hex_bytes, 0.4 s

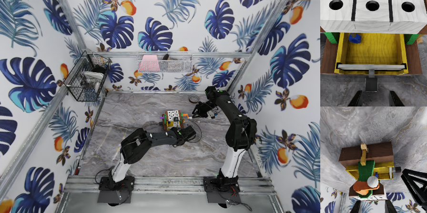R 235 748 533, -53 84 7, -13 0 -99, 29. L 110 835 454, -2 72 70, 100 -4 8, 33. Camera 907, 0 78 63, 100 0 0

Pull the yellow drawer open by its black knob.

8057FF8097FB801803AC58068027FA7F97F87FBA46
